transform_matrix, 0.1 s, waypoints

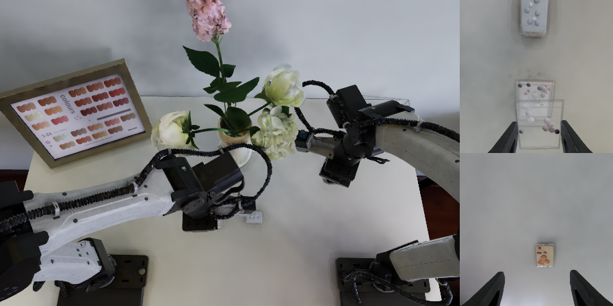R 240 -216 54, -1 5 -100, 91 -40 -3, 67. L 122 81 60, -3 -12 -99, -100 -4 3, 45. Camera -19 27 791, 37 1 -93, 1 -100 0
right matrix: 0.405 0.914 -0.011 0.240 0.914 -0.404 0.046 -0.216 0.038 -0.028 -0.999 0.054; gripper: 0.067
left matrix: 0.041 -0.999 -0.028 0.122 -0.992 -0.037 -0.123 0.081 0.122 0.033 -0.992 0.060; gripper: 0.045

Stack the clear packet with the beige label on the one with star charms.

right matrix: 0.367 0.930 -0.013 0.246 0.930 -0.367 -0.006 -0.228 -0.010 -0.010 -1.000 0.035; gripper: 0.068
left matrix: -0.016 -1.000 -0.009 0.125 -0.996 0.017 -0.085 0.078 0.086 0.008 -0.996 0.050; gripper: 0.034
